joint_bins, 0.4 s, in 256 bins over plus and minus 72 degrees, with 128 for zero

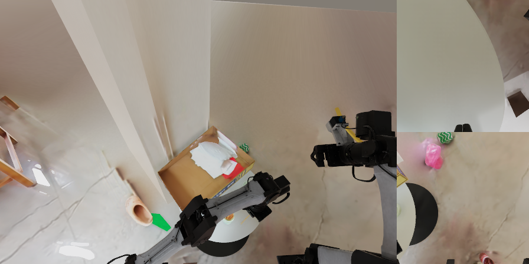R joints -14 76 98 -82 -5 -12, 276 -362 321, 51 -2 -86, -1 -100 2, 95. L joints -67 146 138 -83 0 -9, 190 -134 53, -1 3 -100, -85 -52 -1, 3. Camera -71 68 894, 64 -1 -77, -5 -100 -3

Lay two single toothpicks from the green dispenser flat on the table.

128 128 128 128 128 128 255 128 135 131 128 129 129 6
